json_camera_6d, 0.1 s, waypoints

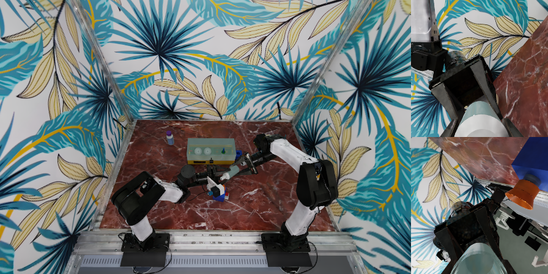R 130 150 779, -90 44 9, 44 90 -3, 40. L 101 165 759, 99 -15 7, 11 91 39, 40. Camera 889, 1 -62 -78
{"right": {"position": [0.130, 0.150, 0.779], "rotation": [0.089, -0.015, 0.996, 0.435, 0.900, -0.025], "gripper": 0.040}, "left": {"position": [0.101, 0.165, 0.759], "rotation": [0.121, 0.380, -0.917, 0.112, 0.912, 0.393], "gripper": 0.040}}

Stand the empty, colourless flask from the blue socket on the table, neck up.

{"right": {"position": [0.130, 0.151, 0.780], "rotation": [0.092, -0.006, 0.996, 0.440, 0.897, -0.036], "gripper": 0.056}, "left": {"position": [0.101, 0.164, 0.758], "rotation": [0.119, 0.380, -0.917, 0.118, 0.912, 0.393], "gripper": 0.032}}
